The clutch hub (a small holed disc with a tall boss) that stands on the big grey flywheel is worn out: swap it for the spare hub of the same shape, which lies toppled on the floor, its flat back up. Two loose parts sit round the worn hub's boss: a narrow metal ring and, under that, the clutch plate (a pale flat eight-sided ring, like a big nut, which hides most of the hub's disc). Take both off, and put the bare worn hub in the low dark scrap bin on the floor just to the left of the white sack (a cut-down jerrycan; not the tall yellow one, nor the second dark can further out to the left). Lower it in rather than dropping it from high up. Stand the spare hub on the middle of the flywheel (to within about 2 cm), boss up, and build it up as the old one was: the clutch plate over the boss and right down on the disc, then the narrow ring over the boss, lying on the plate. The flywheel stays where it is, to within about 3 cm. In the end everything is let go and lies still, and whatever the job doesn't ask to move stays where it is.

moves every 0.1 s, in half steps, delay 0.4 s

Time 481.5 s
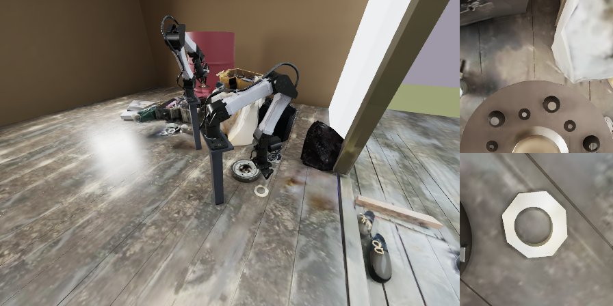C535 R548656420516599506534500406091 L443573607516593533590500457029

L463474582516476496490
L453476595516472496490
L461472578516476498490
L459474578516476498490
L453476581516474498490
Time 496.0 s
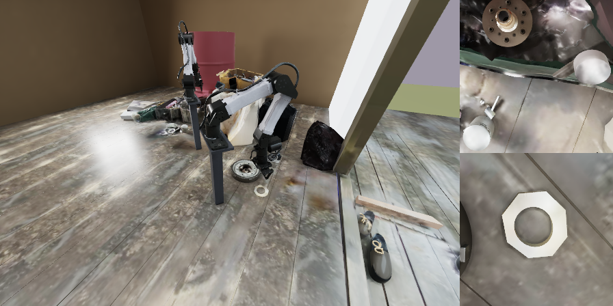C535 R548656420516599506534500406091 L423597650502590543600502491059

L522482496504510496500
L518484498504508498500
L510492500
L504500498
hold
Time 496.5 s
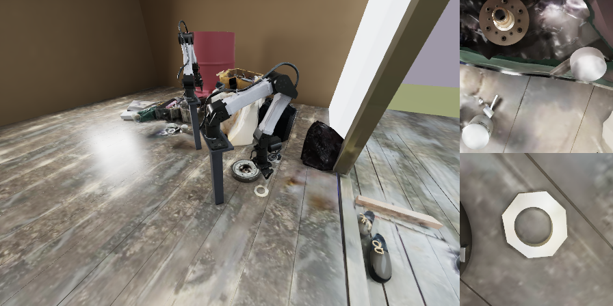C535 R548656420516599506534500406091 L424596649504590543599501489059

hold
hold
L512478472500506500520
L523458444498512500520
L535432420498520500509
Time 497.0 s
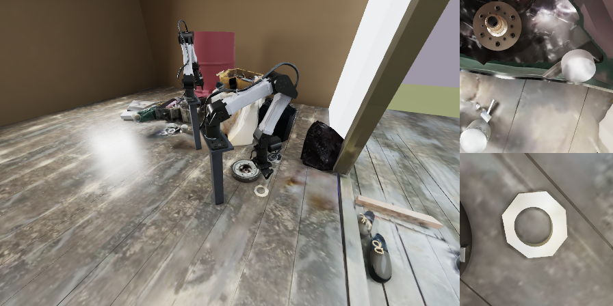C535 R548656420516599506534500406091 L426595650505590544599501486059

L541420416502526500500
L545422409502530500500
L547430403500534502500
L543446414500532502500
L539458426502532502500
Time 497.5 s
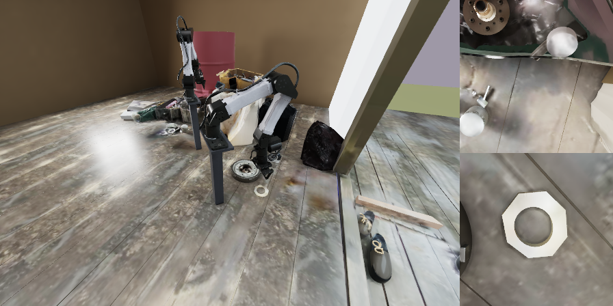C535 R548656420516599506534500406091 L431584634510591540597500476079

L535470432500530502500
L525484452498522502500
L527486452498524502500
L529488440498528502500
L533486430498530502500
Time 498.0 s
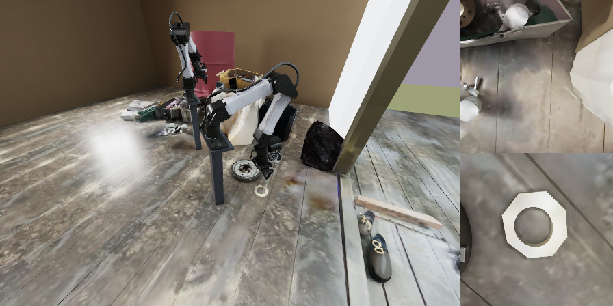C535 R548656420516599506534500406091 L439572617517591538590501457079

L537486432500534502500
L539492430500538504500
L529500442498532504500
L529504442500534504500
L533510436498538504500
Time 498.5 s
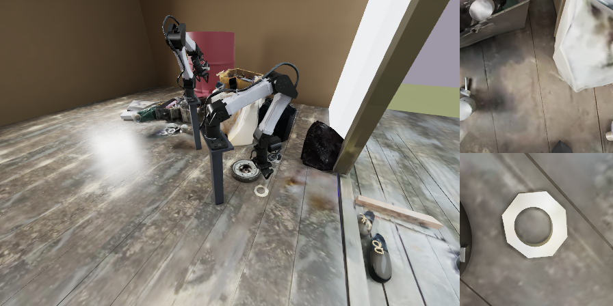C535 R548656420516599506534500406091 L447568603523591534579503439079

L525510448498530504500
L527510448498532504500
L531512438498536506500
L521512450498528506500
L521510452500528506500
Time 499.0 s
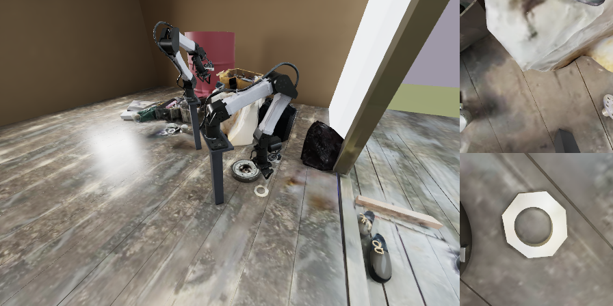C535 R548656420516599506534500406091 L454567590529591529561505421079

L523514444498532508500
L517512454498524508500
L515512454500524508500
L521514446500528510500
L512514458500520510500
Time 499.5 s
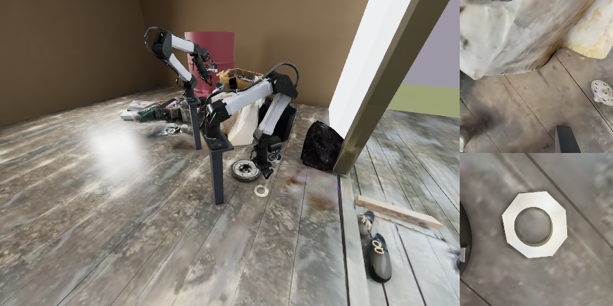C535 R548656420516599506534500406091 L461568577536591520537506407079

L514512458502518510500
L519514450502524510500
L512512462500516510500
L514516462502516510500
L523520454504524512500
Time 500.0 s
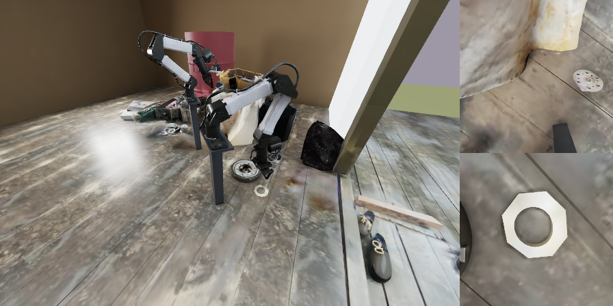C535 R548656420516599506534500406091 L466569567539591513516507402079

L531532444506532512500
L533540448508532512500
L529552454510532514500
L528558458510534516500
L514544478510520514500
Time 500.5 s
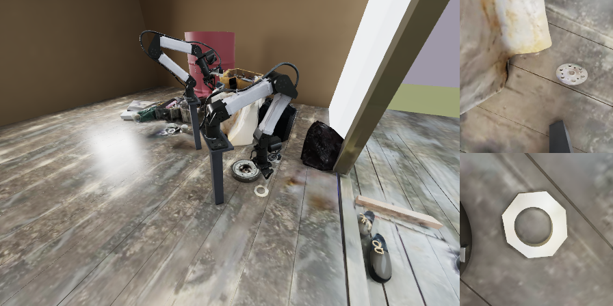C535 R548656420516599506534500406091 L472571553538592502488507401079

L514550482510522512500
L522558480512528510500
L514554484512526512500
L506562486514528516500
L520566484514532510500
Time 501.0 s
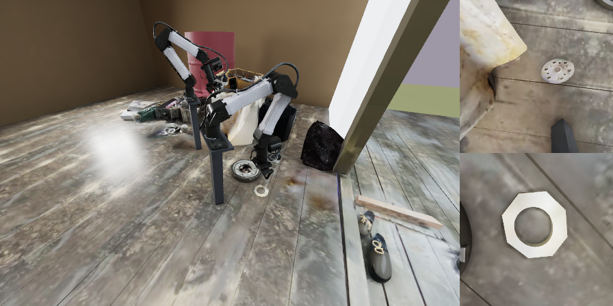C535 R548656420516599506534500406091 L480581543533594496463509408079

L514564486514528512500
L508570488514530516500
L516572484514534514500
L516564486512530512500
L524562484512532510500
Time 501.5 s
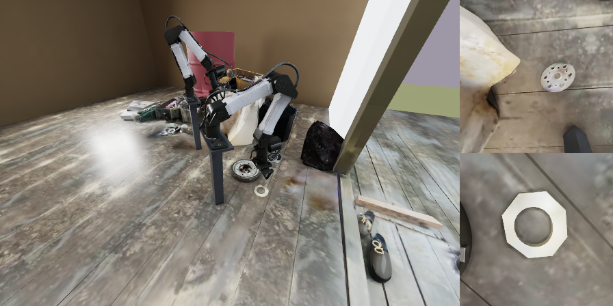C535 R548656420516599506534500406091 L484592537526596494445509417079

L542560478512536504500
L540554480512532504500
L534560484512532504500
L534568484512534504500
L530566488510532504500
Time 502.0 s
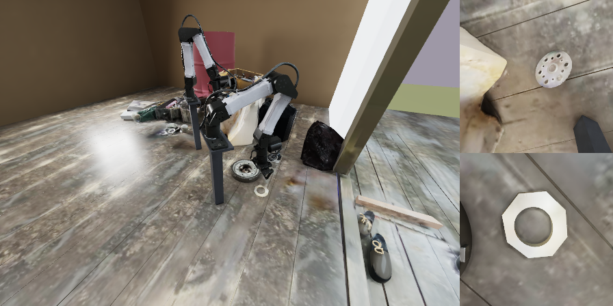C535 R548656420516599506534500406091 L486606533517598494428508431079

L520572494512534502500
L518578498510534500500
L512582500512534500500
L502586506512534500500
L498590510510534498500
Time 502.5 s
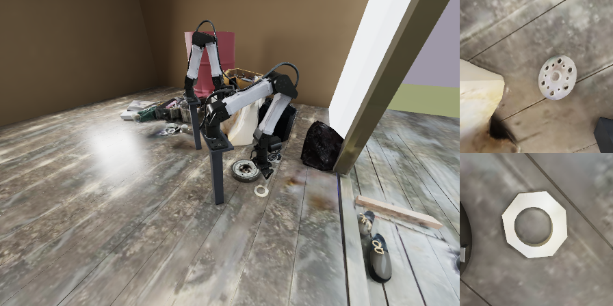C535 R548656420516599506534500406091 L490620528512599494414508450079

L494594514512536498500
L492570514510526500500
L486568518510526496500
L486574520510526490500
L464592528514528494500
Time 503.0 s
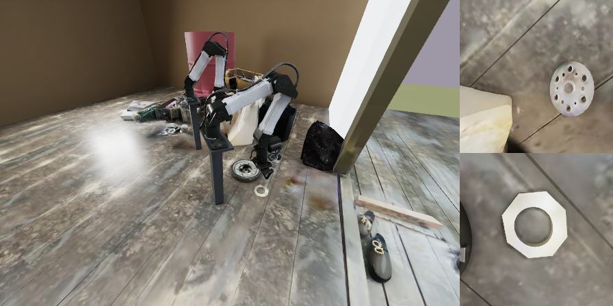C535 R548656420516599506534500406091 L489637528513599495405511470079

L440592535518528496500
L440580535516526492500
L440566533516522492500
L438554533516518498500
L442544529516514498500
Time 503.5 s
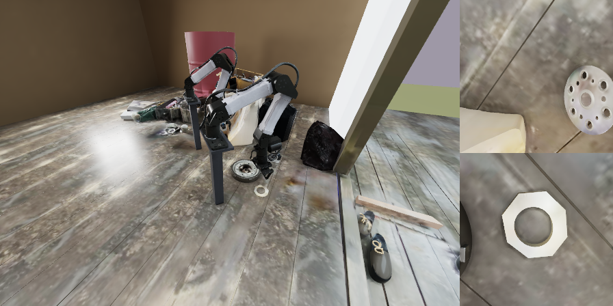C535 R548656420516599506534500406091 L489649529523597493403522486079

L452538527514510498500
L452534527512508500500
L456530528512504500500
L460526524510504500500
L460526524510504502500
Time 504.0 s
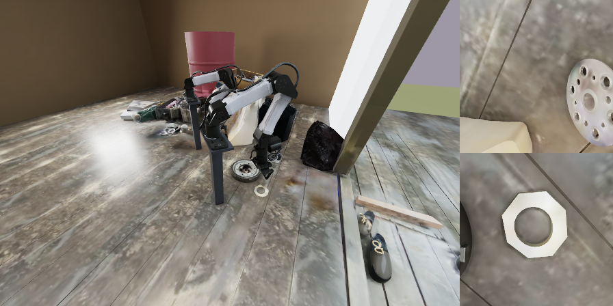C535 R548656420516599506534500406091 L483658531532594494405532499079

L462524524510504502500
L464524522510502500500
L470520520508500502500
L472518520508500504500
L482514518508498502500
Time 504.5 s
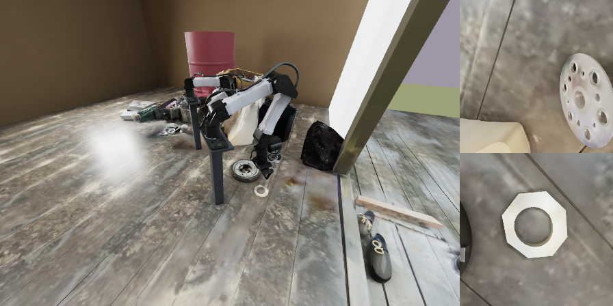C535 R548656420516599506534500406091 L479661533536593494407536504079

L482512516506498502500
L482512516506496502500
L484512516506496504500
L486510514506496504500
L496506508
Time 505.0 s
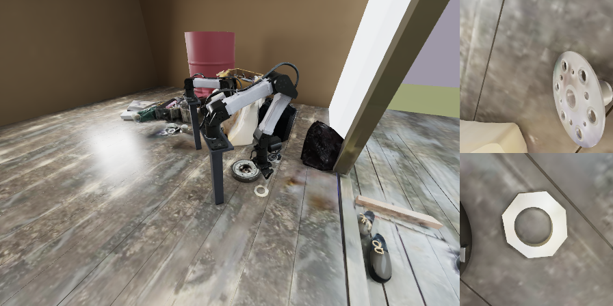C535 R548656420516599506534500406091 L477663533536593495407536506079

L498506506
L498504502
hold
hold
hold
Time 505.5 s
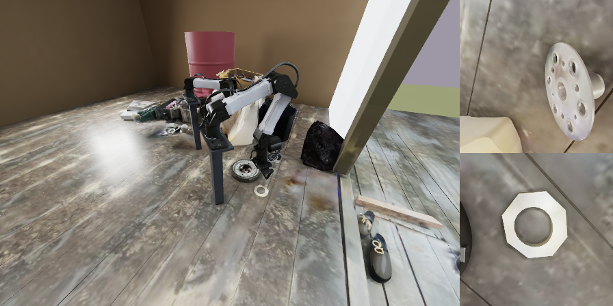C535 R548656420516599506534500406091 L475664535535594498406535506079

L498526502498500492500
L494544504498498488500
L486552508500498488500
L492530504500498492500
L508522498500500492500
L518518496498500492500
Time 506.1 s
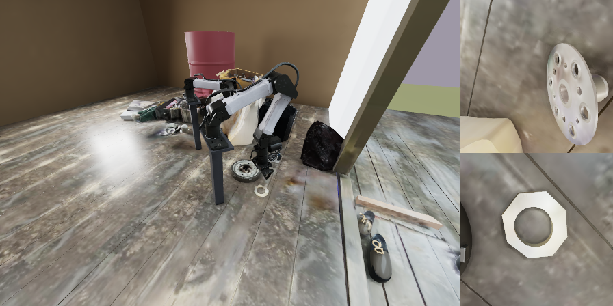C535 R548656420516599506534500406091 L474669536539592497408539505079

L520520496498500494500
L514518498
L512516496
L506516498
L506514500
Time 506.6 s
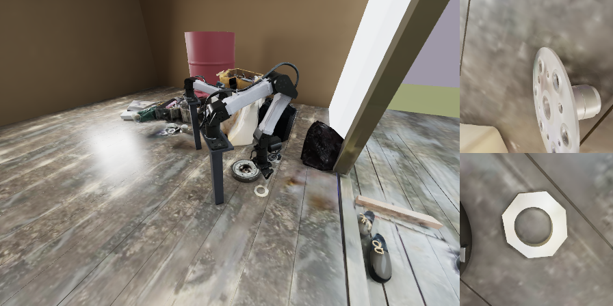C535 R548656420516599506534500406091 L475675536542591497409542505079

L506514500
L506510500
L502506502
hold
hold
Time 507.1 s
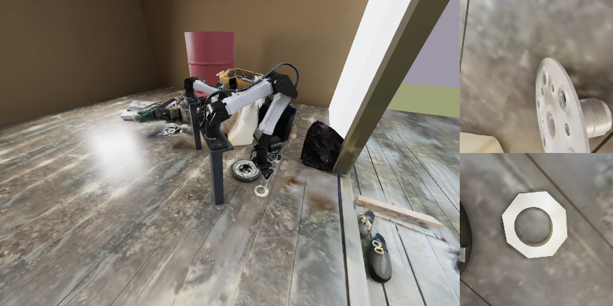C535 R548656420516599506534500406091 L477678535542591497410542505079

hold
hold
hold
hold
hold
hold
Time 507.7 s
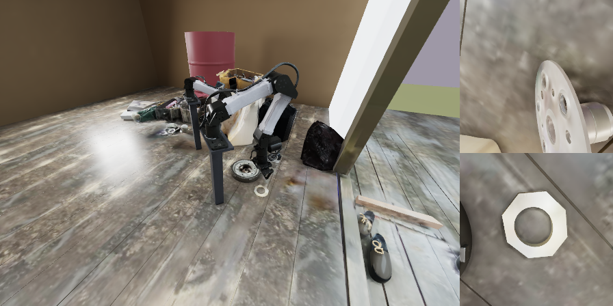C535 R548656420516599506534500406091 L477679536542591498410542505079

R500500502500500500463 L502500498500500498460
R500500500500500500463 L500500500500500498460
R500500500498500500483 L500500500500500498460
L506498498500500498460
L508496496498500496472
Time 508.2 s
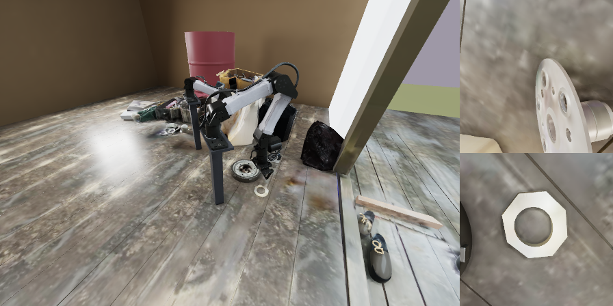C535 R548656420516599506534500406063 L476679536542591498409542505049

L510496496
L506496498
L504498498
R494496506502496500500 L514482494
R490490512504492500500 L526466490500498502496
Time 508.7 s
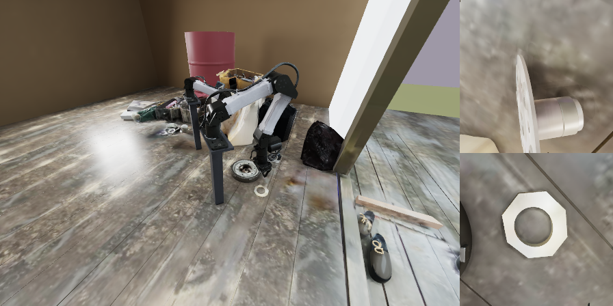C535 R548656420516599506534500406055 L476679536543590498410543505005

R488486518506488498500 L536442480498492510496
R492480526508484496500 L546420473496486514496
R500476532512482494500 L548416469494480514497
R500470540514480492500 L548422459486472512497
R498468544516476492500 L543428454480464512497
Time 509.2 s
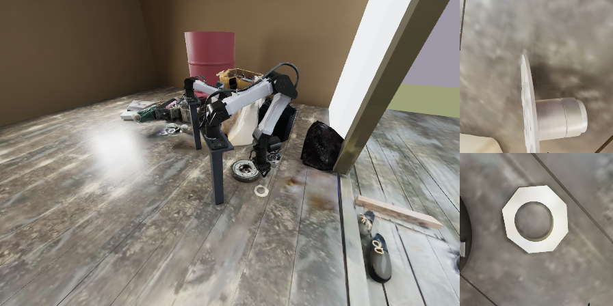C535 R544655420514599506536500407055 L478675535537593500407537504004

R489466548516474492500 L533448452470460510497
R489464550518472492500 L527466450464458504497
R487464550518472494500 L519482450460458504497
R487464550518472494500 L517488450458458508497
R487464550518472494500 L525486446456458506497
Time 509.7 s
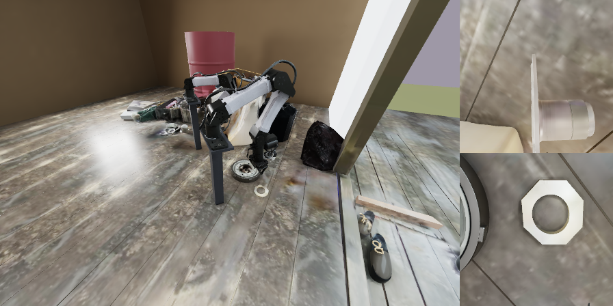C535 R541652424515598512544504410055 L487663529529596499405529488004

R485466550518472494500 L531482442456458506497
R485464550520472492500 L533480442456458508497
R485464550520472492500 L535476442454458507497
R483464550518472494500 L535474440454458509497
R483464550518472494500 L537470438452460509497
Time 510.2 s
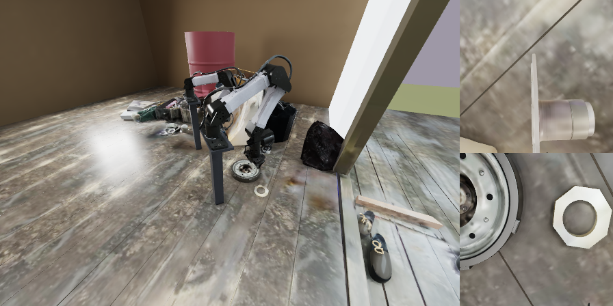C535 R537647430514597521556510418055 L489663523528595486411521459004

R483464550520472494500 L541466438452460511497
R481464550520472494500 L543464436450460511497
R479464550520472494500 L545460439450460513497
R479462550520472494500 L543458440450462513497
R479462550520472494500 L545456441450462515497
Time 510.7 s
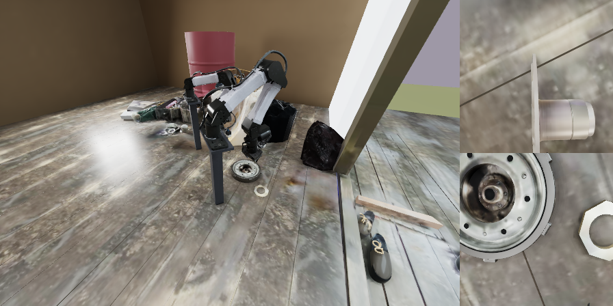C535 R532642437512594531568515428055 L491662516527592472424503435004

R479462550520472494500 L545454441450464517497
R479462550520472494500 L545450441450466519497
R479462550520472494500 L545446441450466519497
R477462550520472494500 L543444440450468521497
R477462550520472494500 L541444440448470523497
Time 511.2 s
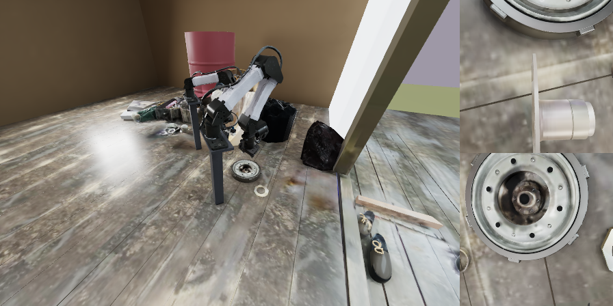C535 R527637443508591540577519440055 L495660508526587458443479421004

R473462550520472494500 L541440442448470523497
R473462552520472494500 L543438442448472525497
R467466558520472496500 L539436442450474527497
R463470564520474496500 L541434442450476527497
R459478568516478498500 L539430444450478529497
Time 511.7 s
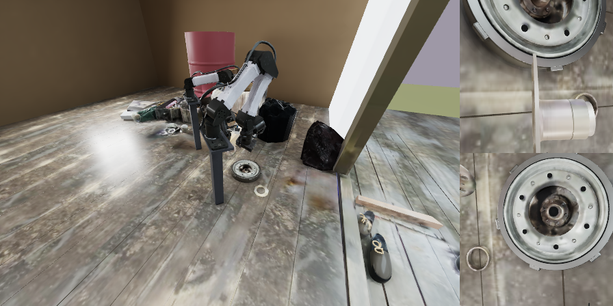C535 R523631450503588547585522453055 L498657501525579445466454418004

R459484564514486500500 L537430448450480529497
R473488548510492502500 L534434456458486522497
R478496536506498502500 L532438460464490516497
R480500530 L530440464468494512497
R480504530 L530442464470496510497
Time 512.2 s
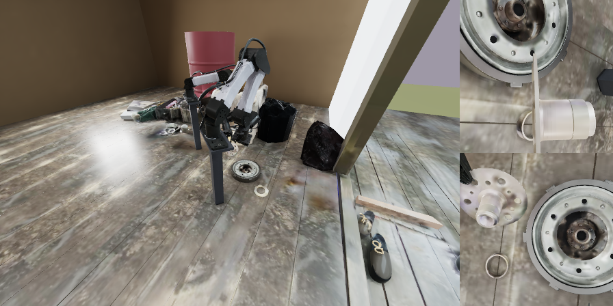C535 R515628461497583555593523470055 L502652495522569431494431428004

R484506524 L530442466472498508497
R492508518 L530446470476500502497
R494508518 L528448474480502498497
R494508520 L528452476482504496497
R492508522 L526454478484504494497
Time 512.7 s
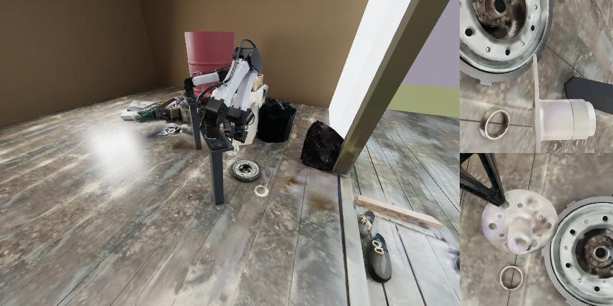C535 R511627466496583556593524471055 L502650492520565426507424435004

R490510522 L528454478484504494497
R492508518 L526454480484506494497
R494508512 L522460482486506494497
R498506510 L514474488492504496497
R500506510 L502488494
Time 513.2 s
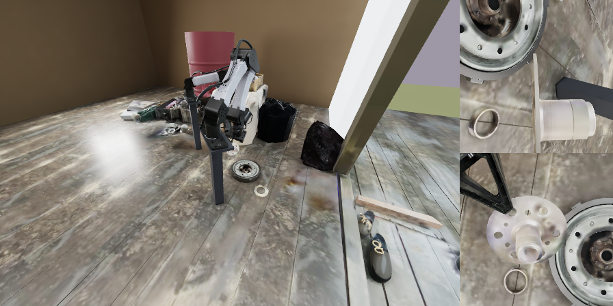C535 R510628468497583556593524471055 L503648491520563425509422438004

R500504510 L496500498
R498504508 L496502500
R498504506 L496502500
R498504504 L496502500
L496502500
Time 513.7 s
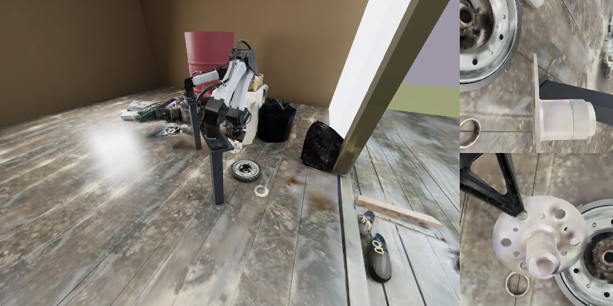C535 R509628469497583556592524470055 L506643489520558421506419442004

L496502500
hold
hold
hold
hold
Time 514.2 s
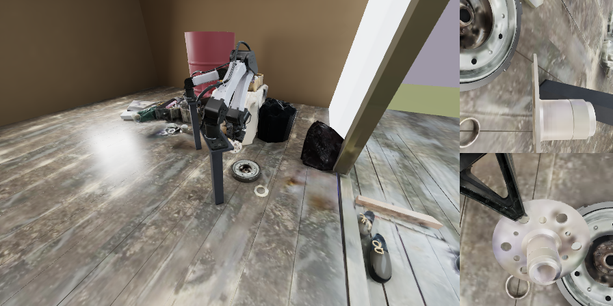C535 R509629470497582557593524471055 L506643489520558421506419442004

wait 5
R502524510
R502544520
R500554520
R500534510
R502526512
R504522514
R502526516
R502522510
R502518508
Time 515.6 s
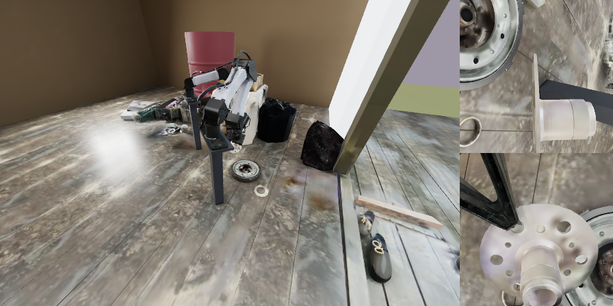C535 R509637474496582557593524472055 L506643489520558421506419442004

R502516508
R502514508
R502516506
R502514506
R502510502
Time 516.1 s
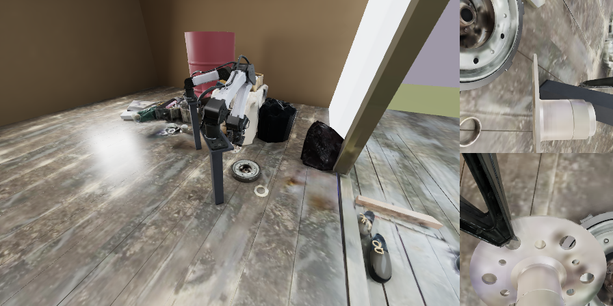C535 R509642477496582557593524472055 L506643489520558421506419442004

R502504500
R504502496
R504502498
R504502498
R504502498
